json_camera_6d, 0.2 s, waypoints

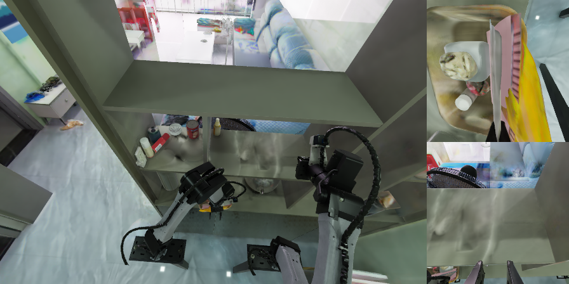R 318 62 618, 7 -33 94, 100 7 -5, 23. L 15 348 991, 0 41 91, 13 91 -41, 3. Camera 1127, 3 -62 -79
{"right": {"position": [0.318, 0.062, 0.618], "rotation": [0.048, -0.941, -0.336, 0.996, 0.070, -0.054], "gripper": 0.023}, "left": {"position": [0.015, 0.348, 0.991], "rotation": [0.992, -0.116, 0.047, 0.125, 0.905, -0.406], "gripper": 0.003}}

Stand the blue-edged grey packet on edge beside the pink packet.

{"right": {"position": [0.318, 0.062, 0.618], "rotation": [0.047, -0.940, -0.337, 0.996, 0.069, -0.054], "gripper": 0.024}, "left": {"position": [0.013, 0.347, 0.998], "rotation": [0.994, -0.100, 0.041, 0.108, 0.892, -0.439], "gripper": 0.000}}
